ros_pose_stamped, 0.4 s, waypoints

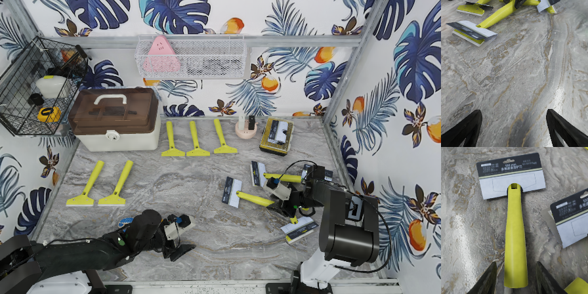R 293 -254 33, 27 65 -71, 92 -40 -1, 46. L 169 38 50, 30 -75 -59, -93 -38 1, 77. Camera -128 -61 883, 62 -1 -78, -1 -100 0
right_pose: {position: {x: 0.2929, y: -0.2544, z: 0.0330}, orientation: {x: -0.774, y: -0.505, z: -0.316, w: 0.213}}
right_gripper: {position: 0.0462}
left_pose: {position: {x: 0.1688, y: 0.0376, z: 0.0503}, orientation: {x: 0.740, y: -0.496, z: 0.374, w: 0.256}}
left_gripper: {position: 0.0773}

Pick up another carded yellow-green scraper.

right_pose: {position: {x: 0.2955, y: -0.2503, z: 0.0218}, orientation: {x: -0.771, y: -0.509, z: -0.317, w: 0.216}}
right_gripper: {position: 0.0463}
left_pose: {position: {x: 0.1688, y: 0.0376, z: 0.0503}, orientation: {x: 0.740, y: -0.497, z: 0.373, w: 0.256}}
left_gripper: {position: 0.0783}
